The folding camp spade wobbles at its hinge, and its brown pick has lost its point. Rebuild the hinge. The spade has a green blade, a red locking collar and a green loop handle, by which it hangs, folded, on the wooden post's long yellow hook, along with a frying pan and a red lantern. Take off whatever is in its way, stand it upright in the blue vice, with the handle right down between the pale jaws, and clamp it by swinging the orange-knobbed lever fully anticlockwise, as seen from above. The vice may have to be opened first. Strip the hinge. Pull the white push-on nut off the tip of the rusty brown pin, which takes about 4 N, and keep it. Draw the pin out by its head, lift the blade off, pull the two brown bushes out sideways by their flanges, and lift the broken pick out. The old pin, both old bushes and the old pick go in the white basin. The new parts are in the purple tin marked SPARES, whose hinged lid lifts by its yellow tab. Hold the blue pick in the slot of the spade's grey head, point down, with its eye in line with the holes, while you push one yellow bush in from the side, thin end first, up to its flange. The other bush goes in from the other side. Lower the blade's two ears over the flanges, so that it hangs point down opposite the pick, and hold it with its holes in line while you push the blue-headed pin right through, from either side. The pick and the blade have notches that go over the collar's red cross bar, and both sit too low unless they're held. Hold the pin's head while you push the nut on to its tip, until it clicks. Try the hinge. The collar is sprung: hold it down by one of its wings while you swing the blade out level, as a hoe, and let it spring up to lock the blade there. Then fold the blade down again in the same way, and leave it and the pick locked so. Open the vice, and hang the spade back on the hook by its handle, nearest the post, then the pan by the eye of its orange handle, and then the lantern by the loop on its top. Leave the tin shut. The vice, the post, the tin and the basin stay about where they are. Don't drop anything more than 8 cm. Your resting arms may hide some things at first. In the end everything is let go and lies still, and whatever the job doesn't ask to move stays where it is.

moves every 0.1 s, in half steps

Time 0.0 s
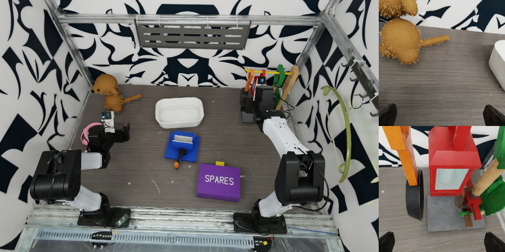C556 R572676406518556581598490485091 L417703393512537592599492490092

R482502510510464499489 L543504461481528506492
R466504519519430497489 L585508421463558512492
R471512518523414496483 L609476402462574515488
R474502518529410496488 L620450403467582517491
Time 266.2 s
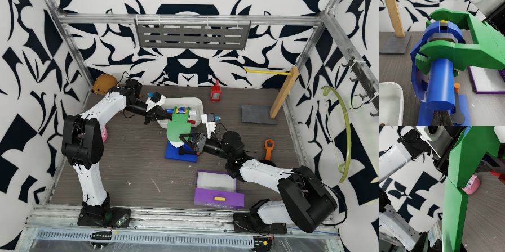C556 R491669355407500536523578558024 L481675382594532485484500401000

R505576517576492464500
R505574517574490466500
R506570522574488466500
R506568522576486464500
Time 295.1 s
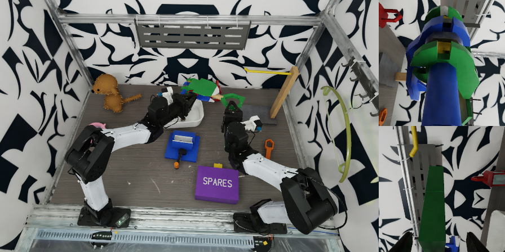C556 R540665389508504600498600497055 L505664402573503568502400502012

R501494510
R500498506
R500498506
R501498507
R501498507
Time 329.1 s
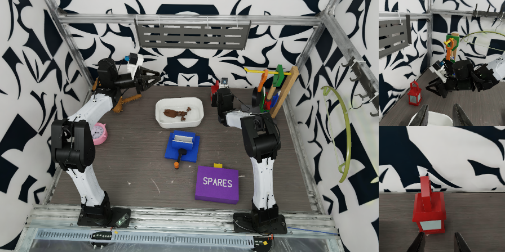C556 R539702441504538593600500496030 L470644410597501524524498403028

R471496518504478499500
R477496516506486500500
R482494516506490500500
R486494515506492500500
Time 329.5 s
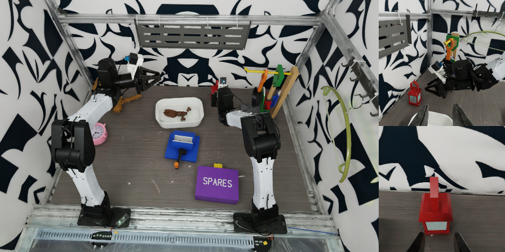C556 R537701442499538593600499501030 L470644410597501524524498403028

R489496512506494500500
R494498508506496500500
R497498506
R500496503
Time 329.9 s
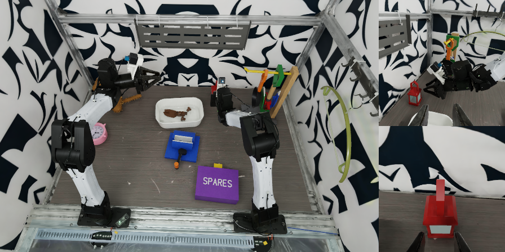C556 R536702443497536593600499504030 L470644410597501524524498403028

R501494501
R501496501
hold
hold
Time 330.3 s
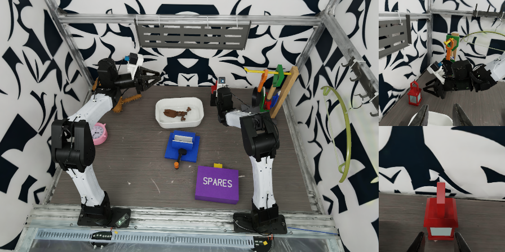C556 R536701443496535594600500504030 L470644410597501524524498403028

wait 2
R500514527
R497526554
R498532558
R502538541
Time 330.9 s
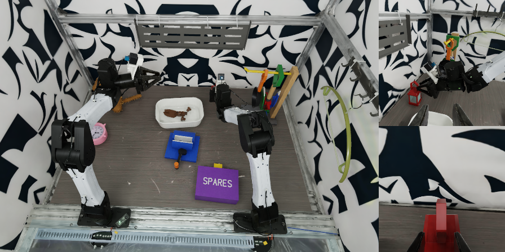C556 R535702452497532595600500503030 L470644410597501524524498403028

R502530517493500498500
R500518508
R499512501
R500512500
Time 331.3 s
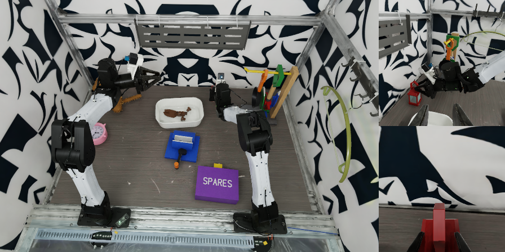C556 R535703454497532595600500503030 L470644410597501524524498403028

R500516497494498500500
R500518497493498498500
R500518497493500498500
R500518497493500498500
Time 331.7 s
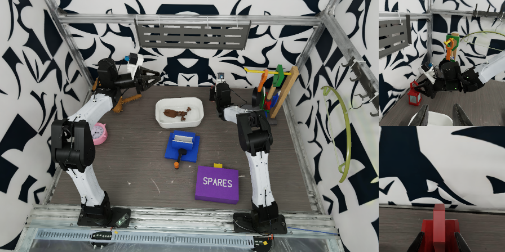C556 R535703454497532595600500503030 L470644410597501524524498403028

R499516496
R499512496
R499506499
hold
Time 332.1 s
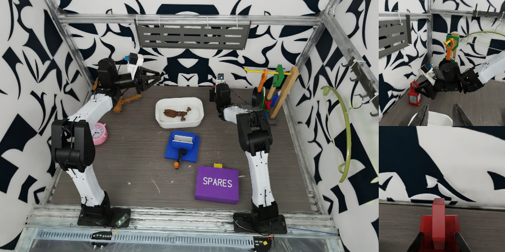C556 R536705454497534594600500503030 L470644410597501524524498403028

hold
hold
hold
hold
R500498500501500501469
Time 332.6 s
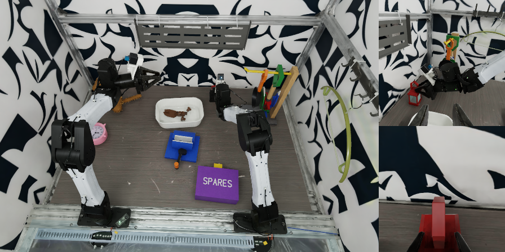C556 R536705454497535594600500503030 L470644410597501524524498403028

R499498499501500501469
R499498499501500501489
R500498500501500501491
R500498500501500501490
R500498500500500500490
R500480497497500500490
R500460494494500500490
R506430486496502498490
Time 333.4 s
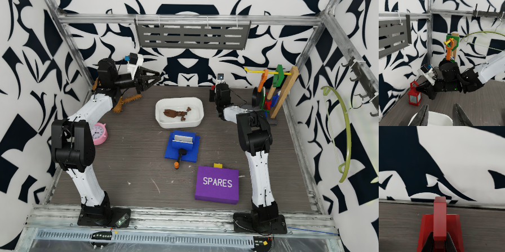C556 R536705454497536593600500503010 L470644410597501524524498403028

R512402478496504498490
R524370455499508499490
R533340438503510500490
R544322423508514500490
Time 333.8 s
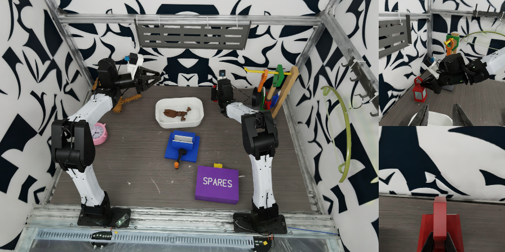C556 R537699448498542591600498503010 L470644410597501524524498403028

R547320417510516502490
R551332413508518500490
R554350411503518500490
R554350414507518502490
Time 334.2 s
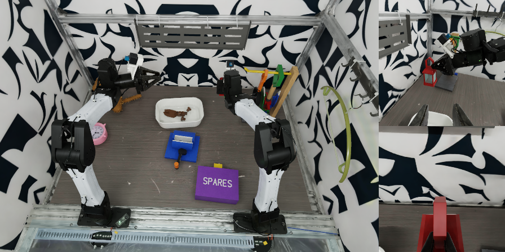C556 R542672436503540592600498498010 L470644410597501524524498403028

R553342415511516503490
R541380438511514503490
R532420461510512502490
R522458480506510500490
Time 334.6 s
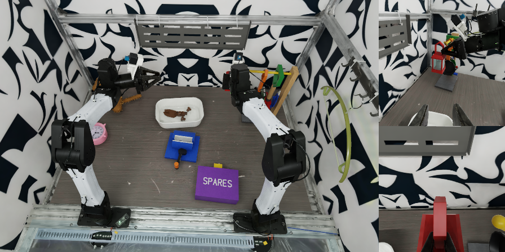C556 R546658428506536593600499494010 L470644410597501524524498403028

R518474487503508500490
R516468488507506502490
R515464489508506503490
R513464491510506502490
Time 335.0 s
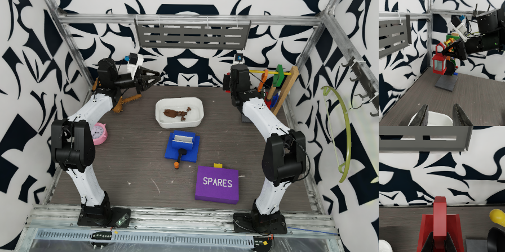C556 R547659428508538592600498492010 L470644410597501524524498403028

R512464492510504502490
R507470493507502502490
R503482497
R500494500
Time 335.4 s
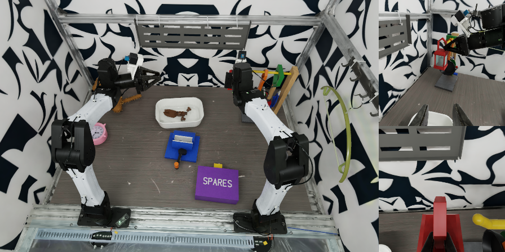C556 R549654426509535593600499491010 L470644410597501524524498403028

R497502503
R497502503
R497502503
R497502503
R497502503
R497502503
R497502503
R497502503
R497502503
R504502502
R511502501501498501490
R518502500
R524504497
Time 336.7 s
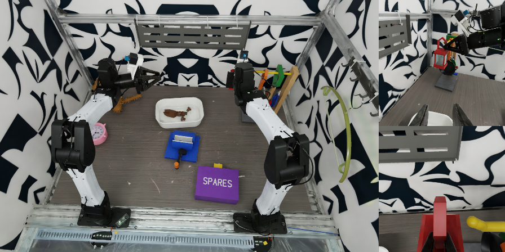C556 R550654427509535593600500490010 L470644410597501524524498403028

R530502495
R534498490500494500490
R543492488501494501490
R547488487503494500490
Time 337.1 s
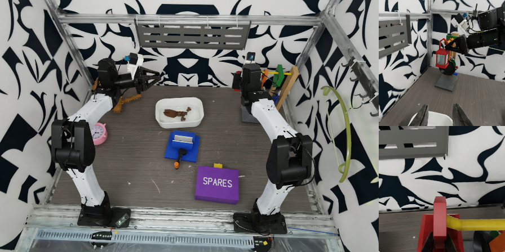C556 R558656427510536593599501489010 L470644410597501524524498403028

R545492487504494499490
R537498488503494497490
R528502489503494497490
R516504491503494497490
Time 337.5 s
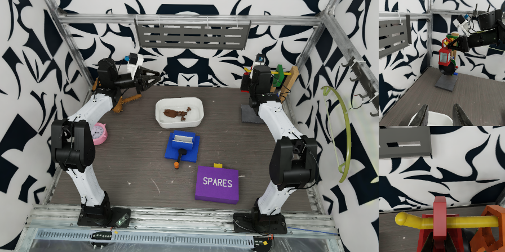C556 R566658426511536593599501488010 L470644410597501524524498403028

R509504492503494497490
R505502493504494499490
R503498494504496499490
R502498493
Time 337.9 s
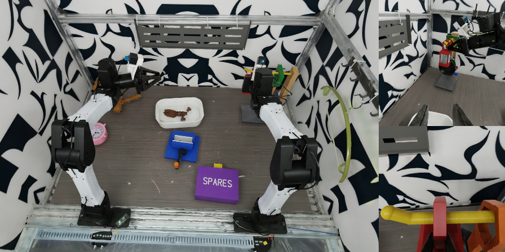C556 R567660426510536593599502488010 L470644410597501524524498403028

R499502493
R498508491
R498512491
R498512491
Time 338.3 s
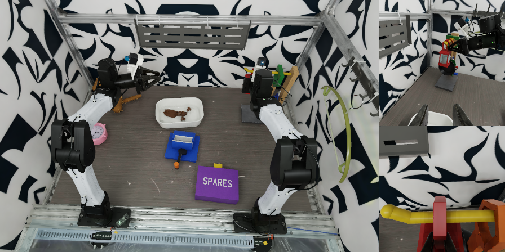C556 R568660426510533594599502488010 L470644410597501524524498403028

R499510493496496498490
R499510493494496497490
R499510493494496497490
R498510491494498497490
R498510491494498497490
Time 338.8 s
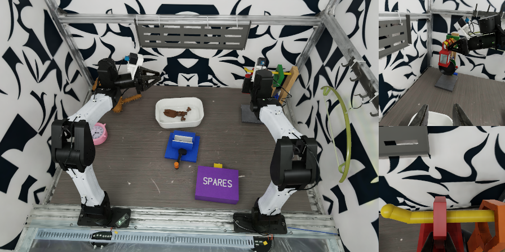C556 R568660426510533594599502489010 L470644410597501524524498403028

R498510491494498497490
R499510493494498500490
R499508493
R499506496
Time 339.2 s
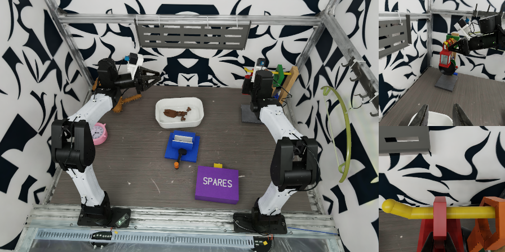C556 R567661425509534593599501490010 L470644410597501524524498403028

R500506497
R500504500
R500504500
R500504500
R500504500
R500504500
R500504500
R500504500
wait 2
R500504500499500499524
R500504500499500499524
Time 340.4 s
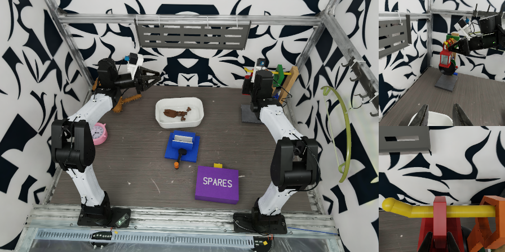C556 R567661425509535593599501490023 L470644410597501524524498403028

R500504500499500499519
hold
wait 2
R497494470
R493488439497500500500
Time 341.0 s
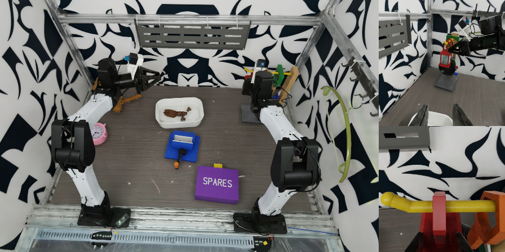C556 R567662422509537593599501490033 L470644410597501524524498403028

R489476413
R488458406500500500500
R485452406503500500500
R484458407503500500500
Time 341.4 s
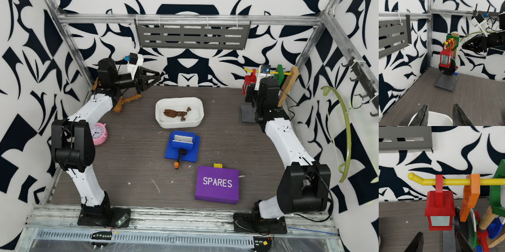C556 R566654407508534594600501491033 L470644410597501524524498403028

R488482438
R495500470
R499516496494504500500
R498524504492504500500
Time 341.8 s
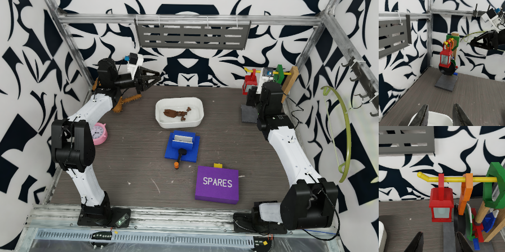C556 R565650401508532594600501491033 L470644410597501524524498403028

R498520504494502500500
R497518506
R498516507
R498514507
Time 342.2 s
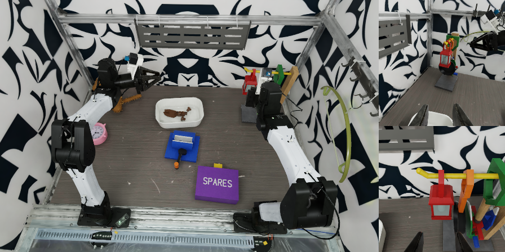C556 R565652401509534594600500491033 L470644410597501524524498403028

R498508504
hold
hold
hold
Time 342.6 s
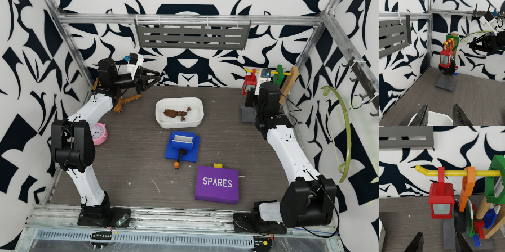C556 R565653401509535593600500490033 L470644410597501524524498403028

hold
hold
hold
hold
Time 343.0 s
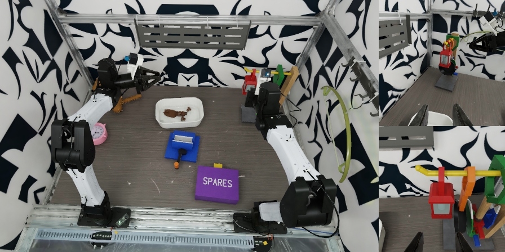C556 R565653401509535593600500490033 L470644410597501524524498403028

hold
hold
hold
hold
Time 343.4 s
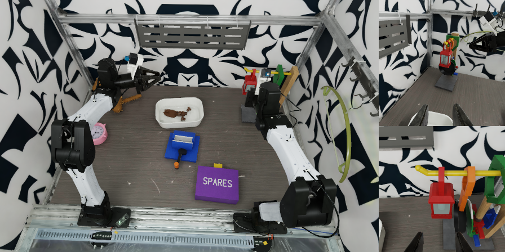C556 R565653401509535593600500490033 L470644410597501524524498403028

hold
hold
hold
hold
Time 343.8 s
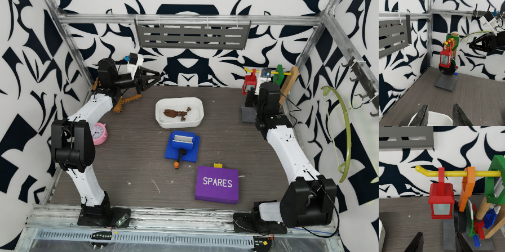C556 R565653401509535593600500490033 L470644410597501524524498403028

done
